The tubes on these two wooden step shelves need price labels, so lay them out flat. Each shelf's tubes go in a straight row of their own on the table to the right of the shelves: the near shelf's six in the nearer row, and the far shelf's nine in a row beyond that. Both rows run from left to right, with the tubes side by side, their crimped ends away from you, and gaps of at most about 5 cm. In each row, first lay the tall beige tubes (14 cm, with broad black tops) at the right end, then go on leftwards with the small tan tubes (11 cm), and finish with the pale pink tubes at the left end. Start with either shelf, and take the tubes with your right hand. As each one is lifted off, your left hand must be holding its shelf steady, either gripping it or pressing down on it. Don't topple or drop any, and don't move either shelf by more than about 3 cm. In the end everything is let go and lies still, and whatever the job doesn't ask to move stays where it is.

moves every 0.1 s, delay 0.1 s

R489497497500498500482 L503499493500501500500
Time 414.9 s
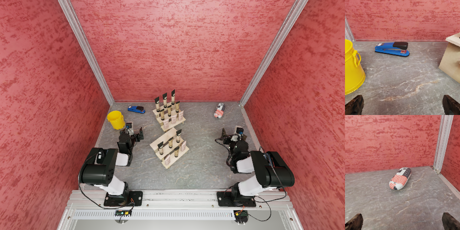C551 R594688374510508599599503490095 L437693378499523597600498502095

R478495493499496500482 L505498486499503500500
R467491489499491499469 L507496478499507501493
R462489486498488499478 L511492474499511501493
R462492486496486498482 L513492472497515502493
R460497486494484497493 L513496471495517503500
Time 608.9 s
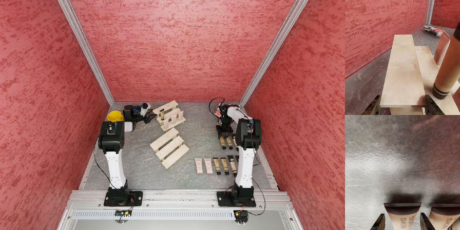C551 R589718374502596473600500505041 L468692411581520555556500417051

R484453506515495505500
R473450512522493507500
R463454515528491509507
R455461519530490511507
R451468523530489512506
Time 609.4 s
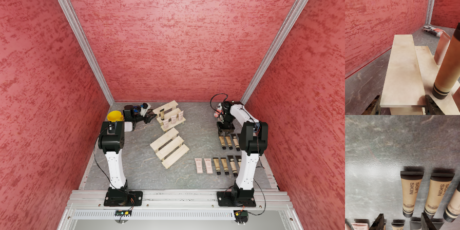C551 R582704374498600491599503510047 L468692411581520555556500417051

R452470527531490512500
R452470529532490512500
R451468529533490512500
R449465530535491513500
R449464531535491513500
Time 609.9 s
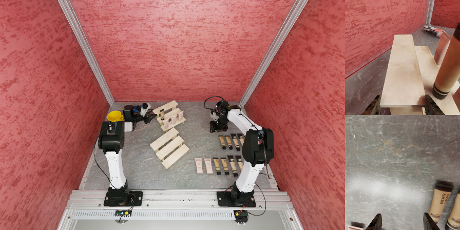C551 R569699377488598514597509522049 L468692411581520555556500417051

R448462531536491514500
R448460532536491514500
R447459532536491515500
R446456532537491515500
R446455531537491515500
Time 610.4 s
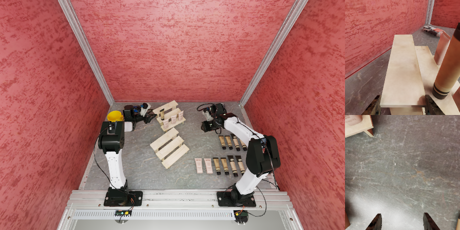C551 R553695381474588540593511535049 L468692411581520555556500417051

R445452530538491515500
R445449530539491516500
R445447530539492516500
R446444529540492517500
R446443528540492517500
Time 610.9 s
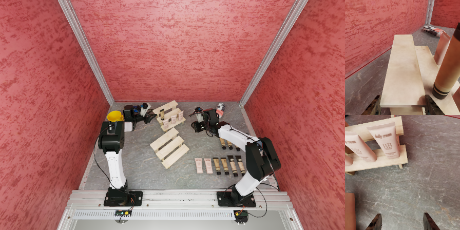C551 R535692386459569560587510549049 L468692411581520555556500417051

R446446526539492516500
R447451523537492515500
R447456520531494513500
R449457517526495511500
R448456516521497509500
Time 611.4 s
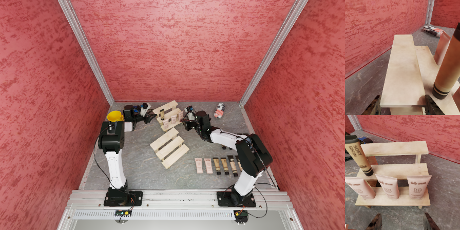C551 R517686391445543572581505559049 L468692411581520555556500417051

R447451517518498509500
R447452516516500508500
R452459513513500507500
R465469509510501506500
R472479506508501506500
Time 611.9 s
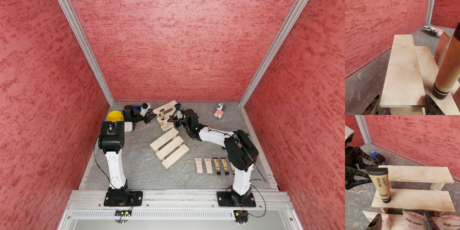C551 R497680396441533574578500562049 L468692411581520555556500417051

R476484504507502505500
R474484504507501505500
R473481502507500506500
R479477502507500507500
R484478502507500507500
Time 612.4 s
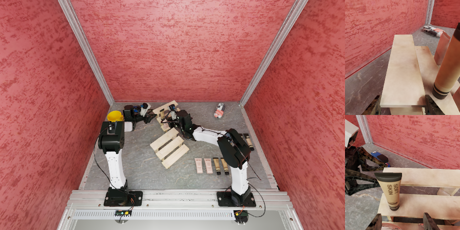C551 R491683396443534574579500561049 L468692411581520555556500417051

R486479502507500507500
R485481501508500506500
R484481500508499507500
R483480500508499507500
R484477501509499508500
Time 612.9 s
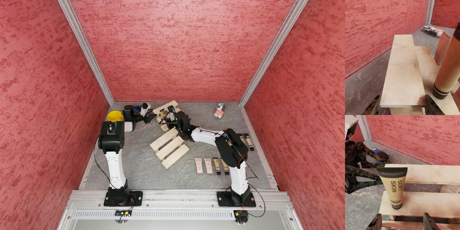C551 R490687395444536574580499561049 L468692411581520555556500417051

R486475502509499508500
R486473502509499508500
R487472502509499508500
R488472502509499508500
R487472502509499508500
R488473502509499508500
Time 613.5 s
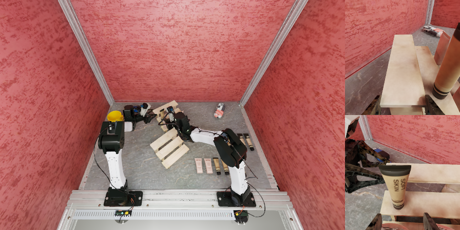C551 R489687395443535575580499561049 L468692411581520555556500417051

R489475502508499507500
R492478502506500506500
R496483503505500505500
R499490502503500503500
R500496501
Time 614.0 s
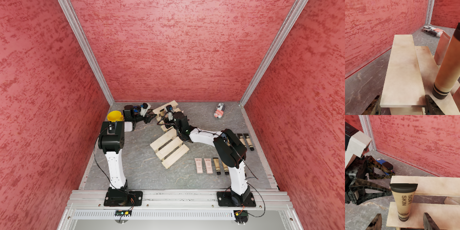C551 R486681395441527576579500561049 L468692411581520555556500417051

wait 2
R501502500
R501502500
R501502500
R501502500
hold
R501502500
R501502500
R501502499
R497504505499501500500
R493506510
R489507516499502500500
R488509518
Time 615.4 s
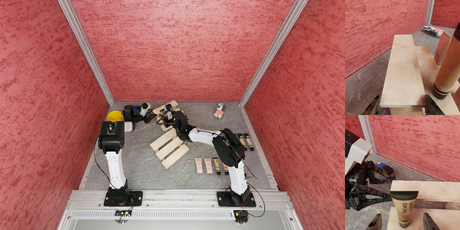C551 R484680397441525576579501561049 L468692411581520555556500417051

R491509515
R494508512
R497506508
R498504506
R499503504
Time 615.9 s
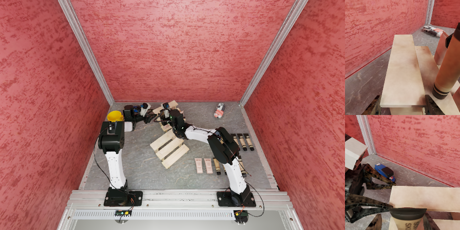C551 R480683401441526576579501561049 L468692411581520555556500417051

R500503504
R500504503
R500504503
R500504502500502499491
R500503503500502499491
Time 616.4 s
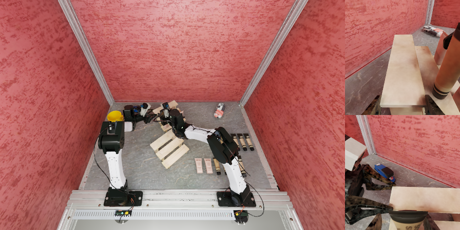C551 R479683402441526576579501561046 L468692411581520555556500417051

R501502502500501499477
R501502502500501500482
R500501500500500500490
R500501500500500500491
R500501500500500500491
R500497500
R500493500
R502487498
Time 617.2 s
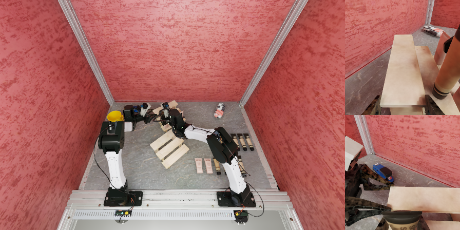C551 R480683403442526577580501560033 L468692411581520555556500417051

R503481496
R503481496
R503482496
R504482497
R504482497
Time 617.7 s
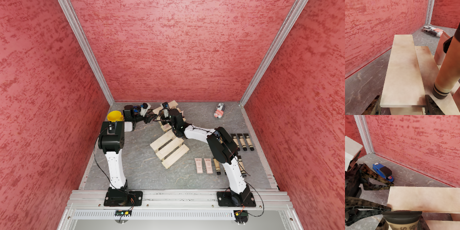C551 R480683403442527577580501560033 L468692411581520555556500417051

R504482497
R503482496
R503482497
R502483498
R501485499503500502490
R500492500
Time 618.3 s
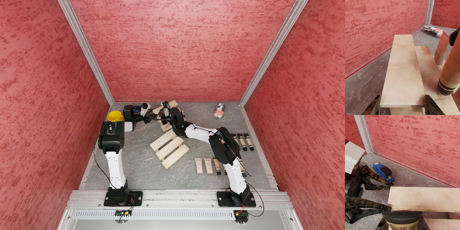C551 R480680402442528577580501560033 L468692411581520555556500417051

R499498500
hold
hold
hold
R500502501
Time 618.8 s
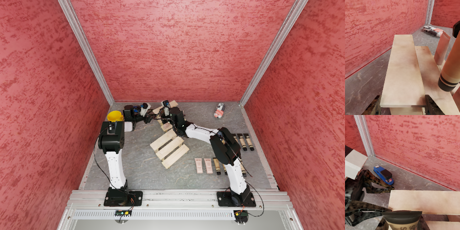C551 R481678402442526577580501560032 L468692411581520555556500417051

R500503500
R500504500
R500504500
R500504500
R500504500
R502492501
R505480503
R511467503
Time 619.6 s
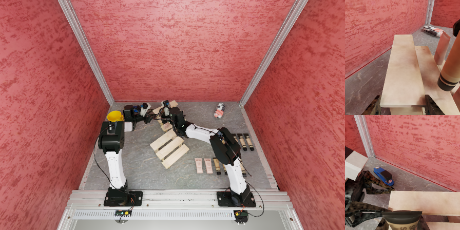C551 R481678402442526577580501560032 L468692411581520555556500417051

R516453503
R526443502
R532442499502499502490
R537456494
R540477489
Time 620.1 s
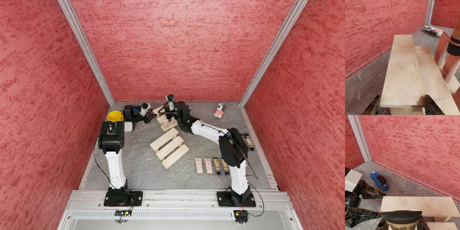C551 R489664403444525579582501558032 L468692411581520555556500417051

R541499486494498497490
R541509486491499496490
R540511485486501495490
R540510483482502495490
R540511482478504494490
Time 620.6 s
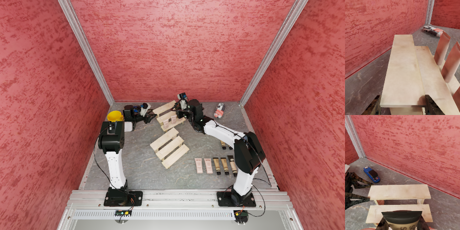C551 R507662400447532579583502555032 L468692411581520555556500417051

R541517480475505494490
R541524479473506493490
R540524479473506494490
R540521479473506494490
R540517478474506495490
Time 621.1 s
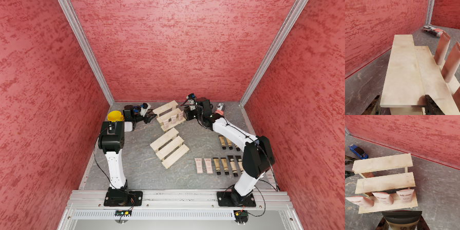C551 R525671395459559570589507546032 L468692411581520555556500417051

R539516477474506495490
R538518476474506495490
R537521475473506495490
R536525475473507495490
R536531474471507494490
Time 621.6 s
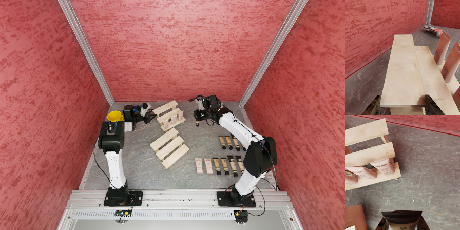C551 R541675391471577556593511534032 L468692411581520555556500417051

R535538474470507494490
R535542473468507494490
R535542472468507494490
R533539472469507494490
R532537472470507494490
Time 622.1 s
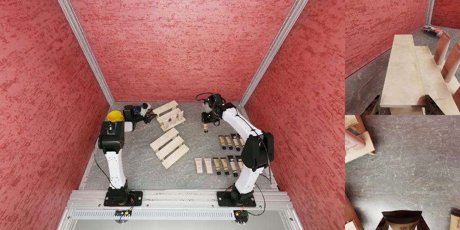C551 R554686387482592536597511522032 L468692411581520555556500417051

R531537471470507494490
R532537471469507494490
R532538471469507493490
R532538470469507493490
R530538469469507493490
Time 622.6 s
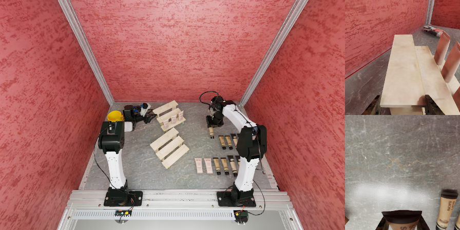C551 R566699383491599510599508509032 L468692411581520555556500417051

R528536469470507493490
R520525473475505494490
R515522474479504496490
R511518475482504497490
R510518477484504497490
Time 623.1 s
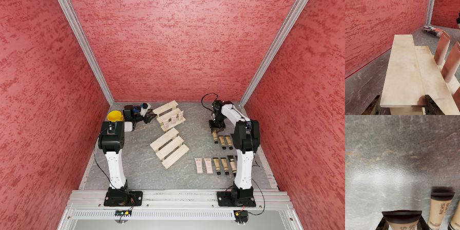C551 R574710380498599489600502502032 L468692411581520555556500417051

R510519478484504497490
R508515479485503498490
R506513480487502498490
R505511481488502499490
R504511482489502499490
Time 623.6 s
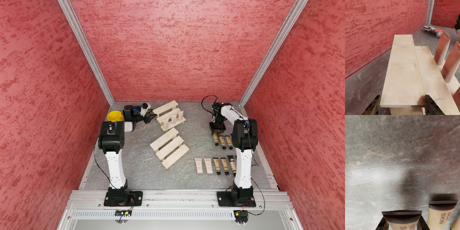C551 R576716379500599484600501500032 L468692411581520555556500417051

R503514481489502499490
R503516481489502499490
R503517479489502499490
R504515479488502499490
R503512479488502499490
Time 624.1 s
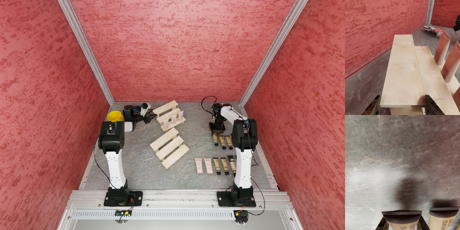C551 R576718379500599485600500500032 L468692411581520555556500417051

R503509480488502499490
R503509480489502499490
R503509480489502499490
R503509480488502499490
R503509480489502499490
R502506483490501500490
R501500489494500500490
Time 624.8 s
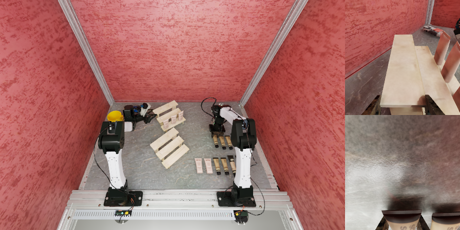C551 R577721376500598478600499499032 L468692411581520555556500417051

R500498493496500500490
R500498495
R500498498
hold
R500498502
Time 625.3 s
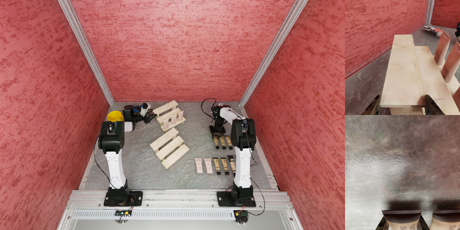C551 R577721374501596474600499499032 L468692411581520555556500417051

R500498503
R500498503
R500498503
R500498503
R499499502
R499499502
R499499502
R499499502502500500514
R499499502502500500508
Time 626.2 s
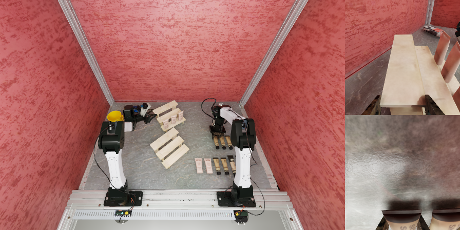C551 R577721374501596473600499498034 L468692411581520555556500417051

R499488502502500500505
R500476501
R499465501504499501500
R499456501507497503500
R493452501513495505504
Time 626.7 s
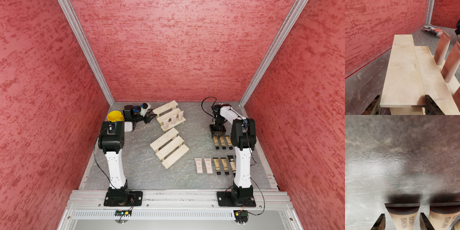C551 R577716375500597475600499499040 L468692411581520555556500417051

R488451503519492507500
R479457504523490509508
R473466508525489510506
R465474514526488511509
R461478518527487512506
